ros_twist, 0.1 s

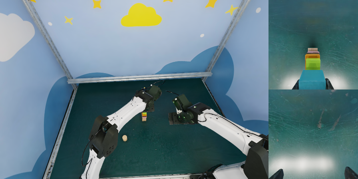R 306 -194 121, 34 -1 -94, -2 -100 0, 92. L 394 -2 132, 42 -1 -91, 0 -100 1, 29. Camera -45 65 832, 65 -1 -76, -5 -100 -3

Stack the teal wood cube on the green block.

right_twist: {linear: {x: 0.000, y: 0.000, z: 0.000}, angular: {x: 0.00, y: 0.00, z: 0.00}}
right_gripper: {position: 0.092}
left_twist: {linear: {x: 0.003, y: -0.003, z: 0.000}, angular: {x: 0.00, y: 0.00, z: 0.00}}
left_gripper: {position: 0.000}
